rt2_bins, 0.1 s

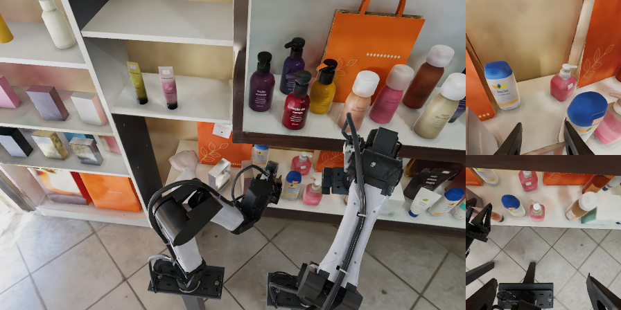R 191 -225 312, 49 -2 -87, 1 -100 3, 92. L 331 -58 139, 92 -34 -22, -35 -94 0, 41. Camera -287 19 955, 65 7 -76, 11 -99 1

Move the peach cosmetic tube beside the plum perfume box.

0 128 128 128 128 128 128 0 128 128 128 128 128 128 77
